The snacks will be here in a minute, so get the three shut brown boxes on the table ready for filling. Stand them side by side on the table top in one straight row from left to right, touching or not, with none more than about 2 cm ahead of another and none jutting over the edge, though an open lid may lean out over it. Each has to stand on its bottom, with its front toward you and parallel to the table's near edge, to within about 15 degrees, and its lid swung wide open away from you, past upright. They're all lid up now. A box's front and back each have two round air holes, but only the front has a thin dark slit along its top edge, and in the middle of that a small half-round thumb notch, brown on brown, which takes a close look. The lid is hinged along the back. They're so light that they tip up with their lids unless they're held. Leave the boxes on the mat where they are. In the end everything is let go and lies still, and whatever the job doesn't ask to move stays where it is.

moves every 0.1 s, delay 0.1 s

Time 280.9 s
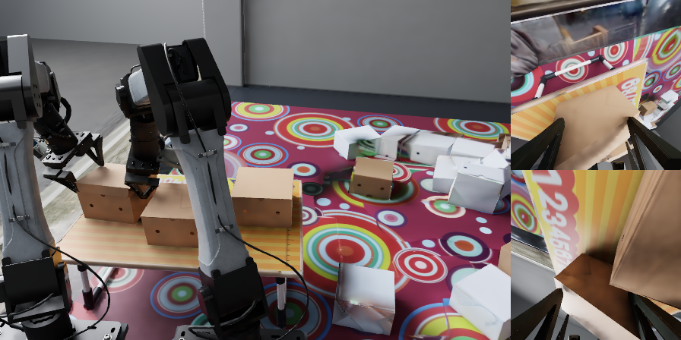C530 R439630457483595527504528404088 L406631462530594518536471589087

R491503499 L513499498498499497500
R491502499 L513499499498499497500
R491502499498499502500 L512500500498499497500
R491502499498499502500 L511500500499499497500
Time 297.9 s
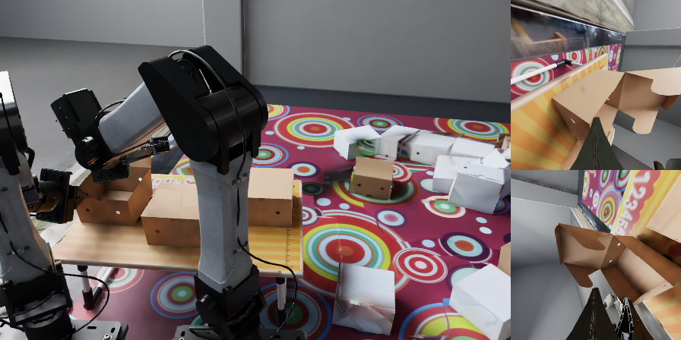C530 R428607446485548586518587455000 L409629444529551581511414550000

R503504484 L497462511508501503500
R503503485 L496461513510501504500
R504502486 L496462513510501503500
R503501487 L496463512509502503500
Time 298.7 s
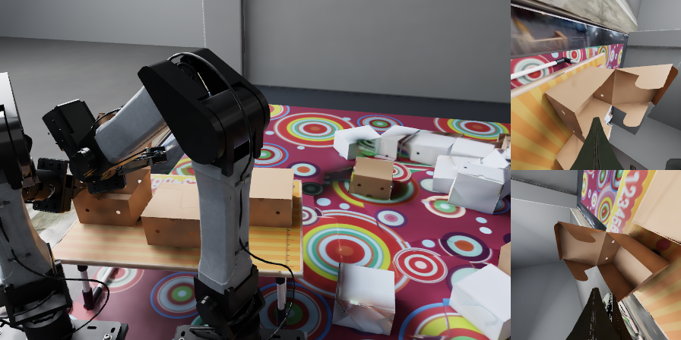C530 R428609442486548587518587455000 L409624444529553580511416553000

R504500491 L497470510509502503500
R504500492 L497471510509502503500
R504500492 L497471510509502503500
R502499494 L497471510509502503500
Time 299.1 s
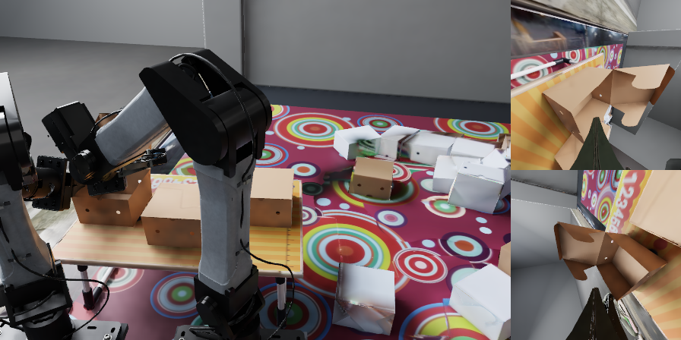C530 R428609440486548587517588455000 L409622444528553580511415552000

R501499497 L499476507508502502500
L500486504505501501500
L501494501
L500497501
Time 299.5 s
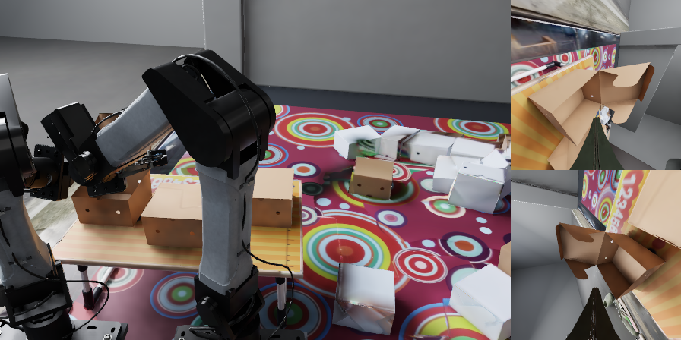C530 R428608439486547587516588455000 L409617446528548583514412546000

L500498501
hold
hold
hold
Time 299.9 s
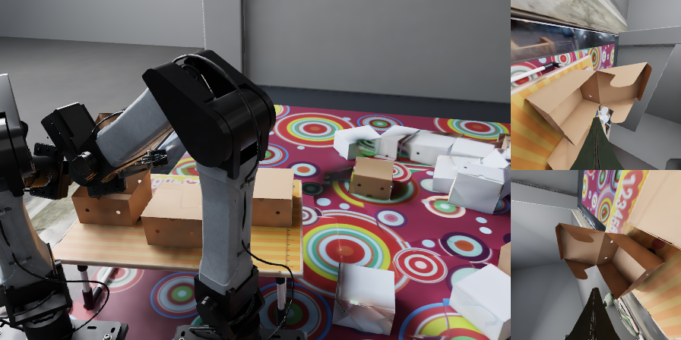C530 R428609439486547587516588455000 L409616446528547583514412545000

hold
R500499500500500500540 L500486500500500500540
R500498500500500500540 L500471500500500500540
R500498500500500500540 L499469501501500500540
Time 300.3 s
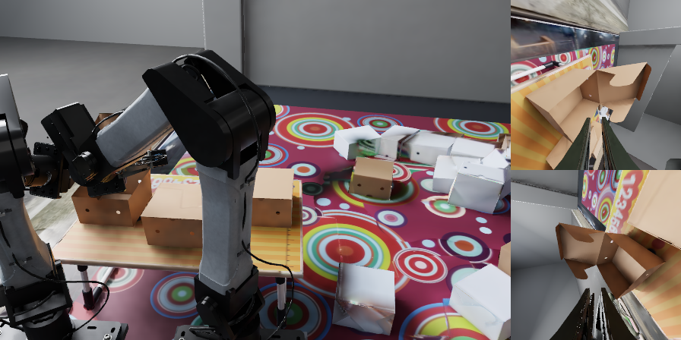C530 R428608439486547587516588455028 L409614446529548583513412546028

R515499501496499500540 L510479503498501502540
R530500503491498500540 L522497502491502501539
R539500505489497501520 L529504503488502502519
R539501507488496501505 L526502504488501504500
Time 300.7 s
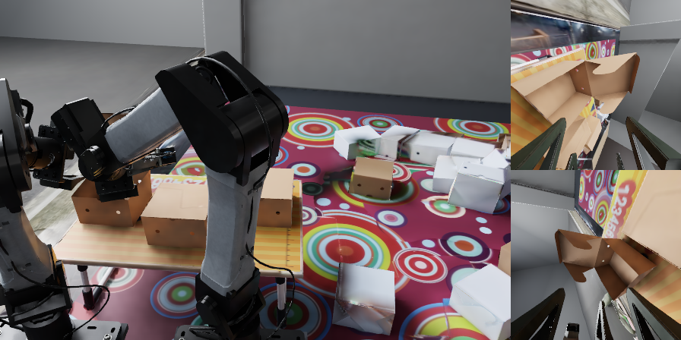C530 R435608439487551585516586451085 L415608447532551580515414549085

R536505504486494501500 L524502505488500504500
R535506503485493501500 L523503505488499505500
R534505503486493501500 L523506505487498505500
R533503504487492502500 L523510505486498505500
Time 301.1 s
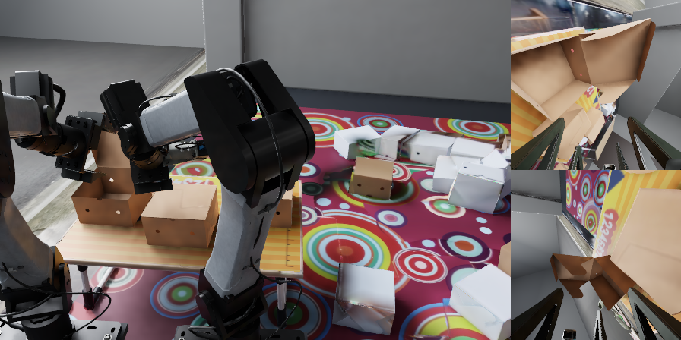C530 R451608441488563577515578439087 L427606447536560571521420557087

R531499505488492503500 L522510505485498505500
R530495506488491503500 L522510505485498505500
R529489508490491504500 L523509505486498505500
R529487510491491504500 L523508505486498505500
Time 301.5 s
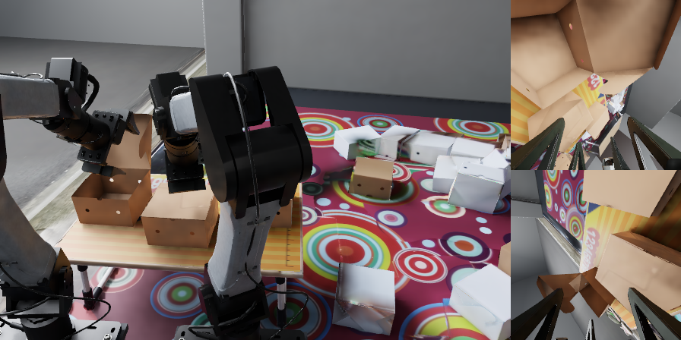C530 R466612441488576565515566426087 L437607448536571561526430566087

R530489510491490504500 L524509505486498505500
R531492511490490504500 L524509506487499505500
R531495511490490504500 L524510505486499505500
R531495512491490504500 L524509504486499505500
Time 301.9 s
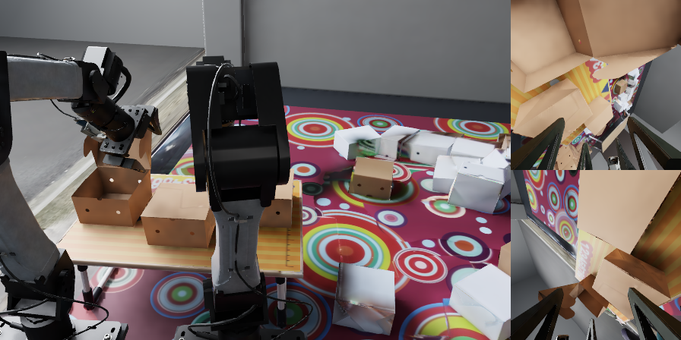C530 R480610442486584553515555418087 L448607449536579549530440574087

R533494512491491503500 L526509505487499505500
R534494513492491503500 L526509505487499506500
R536494513492491503500 L526510504486500506500
R538495513492492503500 L526510504486500506500
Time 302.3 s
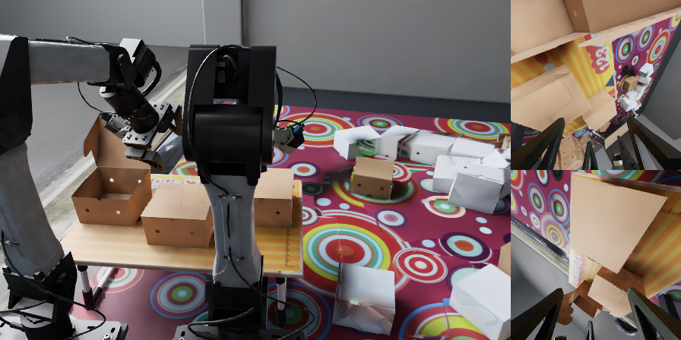C530 R494610443483590539517542411087 L458607450535586537535452580087

R539495514492492503500 L526510505487500505500
R540496515493492502500 L527510504487500505500
R541497515493493502500 L528511504487501506500
R542498514493493502500 L528511504487501506500
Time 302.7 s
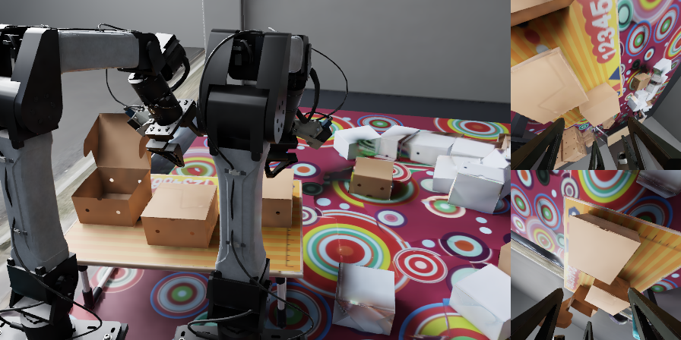C530 R507610445481595526519530406087 L469607451533591523539464585087

R543499513492494502500 L528512504487501506500
R544499513492494502500 L528512504487501505500
R546501513492495501500 L529512503487501505500
R533502511496496501500 L519512502490501504500
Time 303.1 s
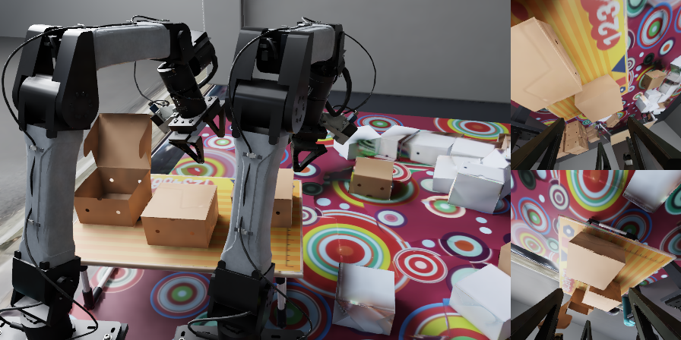C530 R520609447478597513522518404087 L479607453530595511543476587087

R516512510501497500500 L514520502495499503500
R500519509503499501500 L510527502498498502500
R494524508 L510533500498498502500
R492521504501501503500 L507539494495498504500
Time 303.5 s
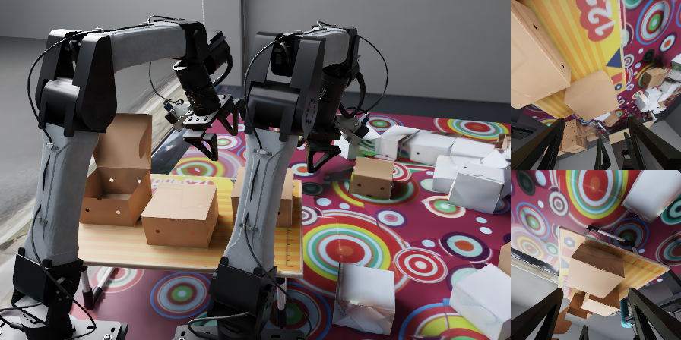C530 R526613450478597511524516404087 L485608456532594511542475587087

R491515506502501503500 L504538493494497504500
R493507504502502502500 L500532493494498504500
R494504504503502502500 L498532493494498505500
R494503504503502502500 L499531494494499505500
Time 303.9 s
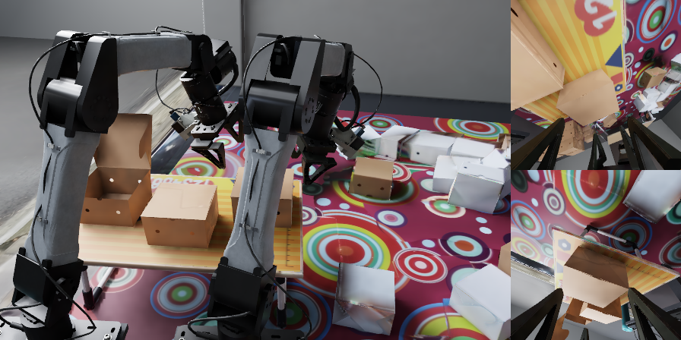C530 R524619450478597511523516404087 L488612456533594512541474588087

R493503504503502502500 L500532494495499505500
R493503504503502502500 L500533493495499505500
R493503505503501503500 L499533493494499506500
R493503505503501503500 L498533493494498506500
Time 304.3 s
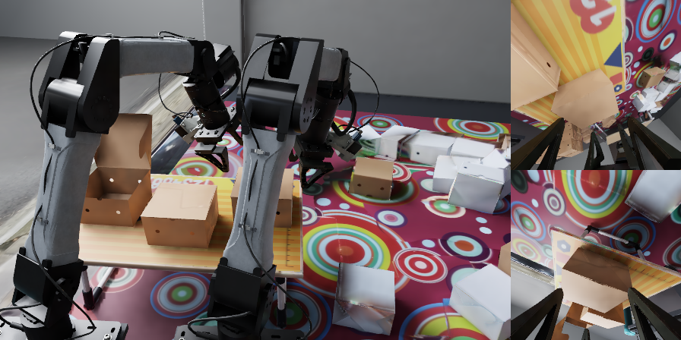C530 R523622451479597512522517404087 L490615457534593513540473588087

R494501505503501503500 L497530494495498506500
R494499503502501503500 L495528493495499506500
R495496503503501503500 L494526493494499506500
R496496504503501503500 L494525493495499506500
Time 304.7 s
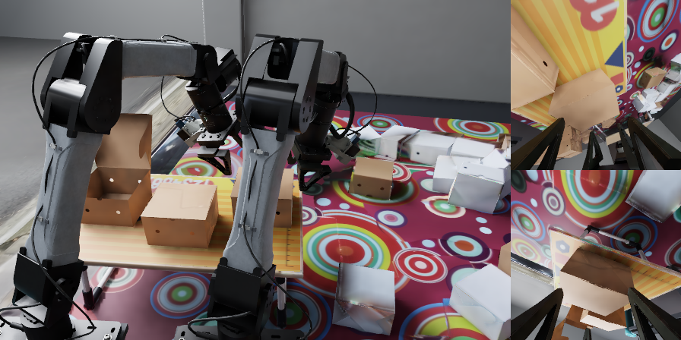C530 R523623451478597512522517404087 L491616457534593513539473588087

R496496504503501503500 L494525493495499506500
R496495504503501502500 L493525493495499506500
R497496503 L495521495495500505500
R498497502 L496512497497500504500
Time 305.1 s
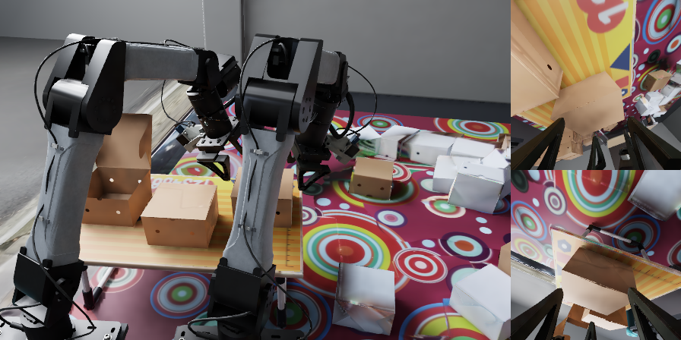C530 R522623452478596514521519404087 L490620456532594511539477589087

L498505498
L499500498
hold
hold
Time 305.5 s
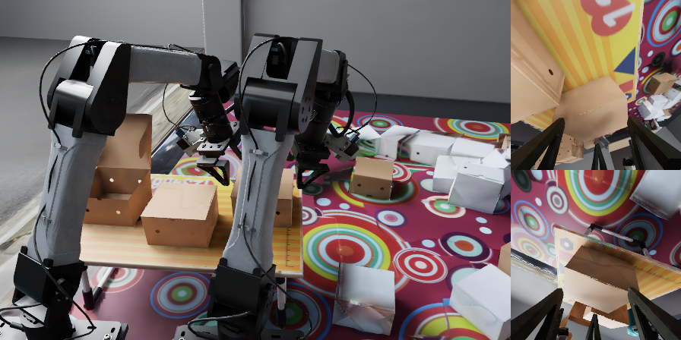C530 R522622452477596515520520404087 L490623456529595510540479589087

hold
hold
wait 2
R500507500502499501500 L501504501503500498500
R500513500504499501500 L501510501505500497500
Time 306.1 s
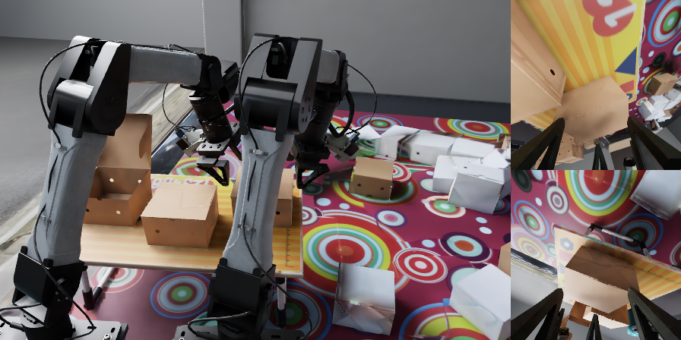C530 R522622452477596516521521404087 L489623455529595509540479589087

R500510497 L499509498503500498500
R500507496503499502500 L499502497504500498500
R502505498505499501500 L500498500506500497500
R502507497504499501500 L499500499506499498500
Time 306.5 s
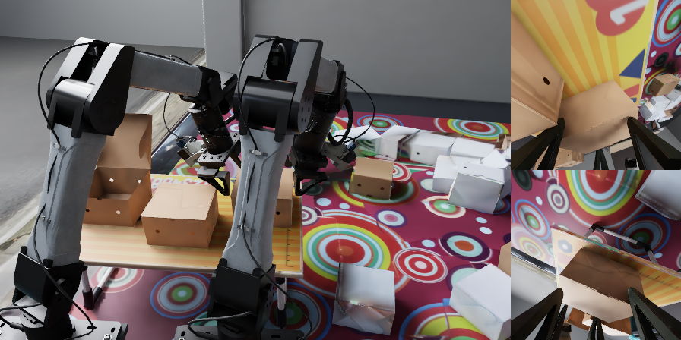C530 R521627453476595519521524405087 L490628455531594511540477589087

R502505497 L497500499504499499500
R500502498502503501500 L498500499502496500500
R499501499501507500500 L500501499501492501500
R496500497500510501500 L502501498501489501500
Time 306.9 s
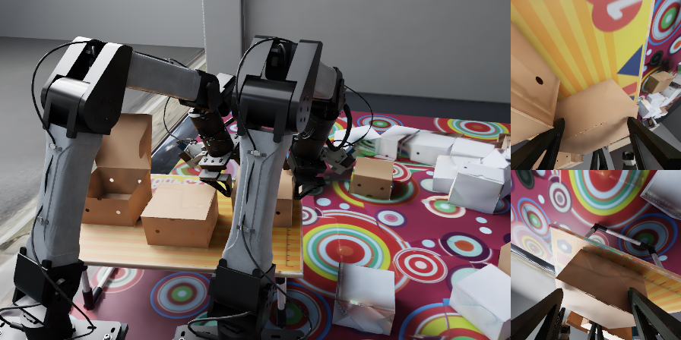C530 R520629453476594522521527406087 L491629455532593515538473588087

R495501497499513501500 L505501498500488501500
R494501497499510502500 L505501497500491499500
R492501497498506503500 L506500497499494498500
R491501497498503504500 L506500496499496497500
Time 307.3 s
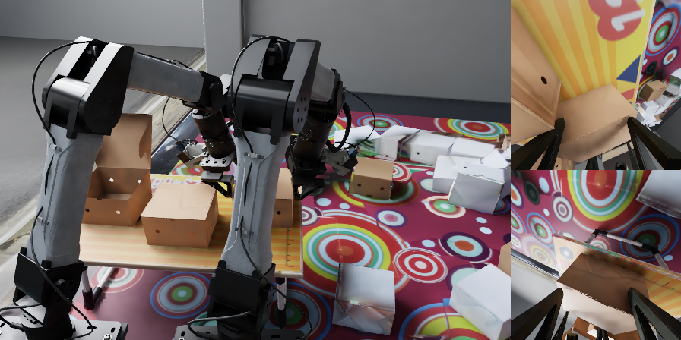C530 R522629453481595526512528405087 L490629456527594519531473591087

R490501498498501504500 L507500496499497497500
R490501498498500504500 L507500496499498497500
R490501498499500504500 L507500496499498497500
R490500499499500503500 L507500496499499497500
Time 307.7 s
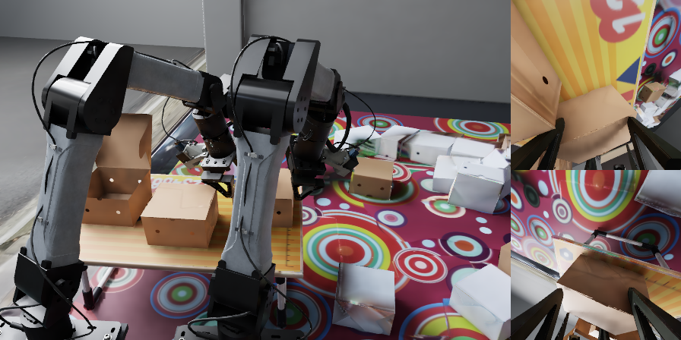C530 R522629453481595526510528405087 L490629456526594520530472591087

R491501499499500503500 L507500496499499497500
R491501500500499503500 L507500496499500497500
R491500500500499504500 L507500496499500497500
R491500499500499504500 L508500496499501497500
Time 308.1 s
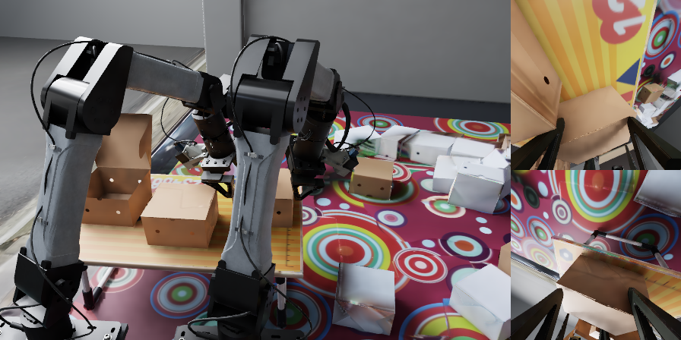C530 R522629453482595526510528404087 L490629456526594521528472592087

R491500500500499504500 L508500496498501497500
R492500500500499504500 L508500496499501497500
R492500500500499503500 L508500496499501497500
R492500500500499503500 L508500496499501497500
R492500500500499504500 L508500496499501497500
R492500500500499504500 L508500496499501497500
R492500500500499503500 L508500496499501497500
R492502500498499503500 L508501496497501497500
R492503500496499503500 L508503496495502498500
R492505500494500503500 L508504496493502498500
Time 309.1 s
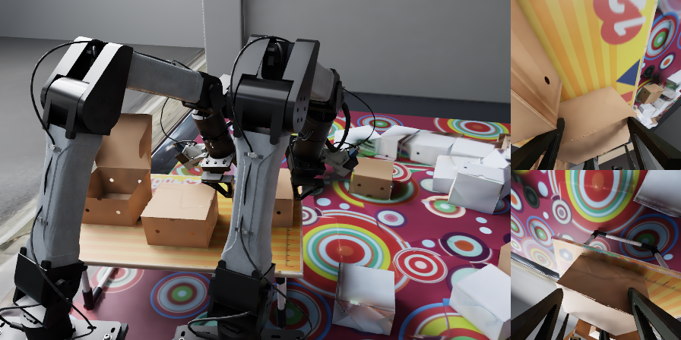C530 R522629452482595525510527404087 L489629456525595521528473592087

R494505503494500503500 L510505497492502498500
R496504506492500502500 L512503498489502498500
R496504505489500502500 L513502497486502498500
R497503506488500501500 L513502497485502497500
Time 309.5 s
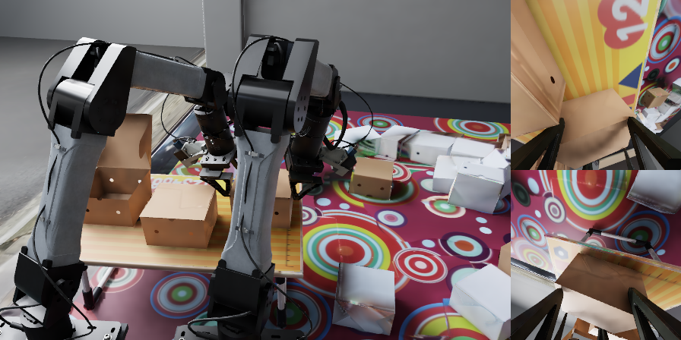C530 R521628451482597518509520402087 L488629456521597515528479594087

R497504506488500501500 L514502497485502497500
R497504505487500501500 L515501497484502496500
R498504505487500501500 L515502497484502496500
R498504506487500500500 L515502497484502496500
